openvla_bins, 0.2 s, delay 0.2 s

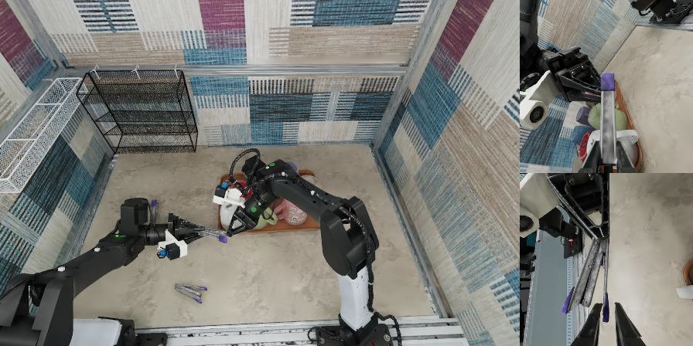R -83 167 798, -66 71 25, 11 -23 97, 15. L -170 169 799, 96 0 27, -7 97 25, 16. Camera 883, -2 -64 -77

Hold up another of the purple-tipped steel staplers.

134 126 127 150 118 141 81 129 131 128 110 124 125 0
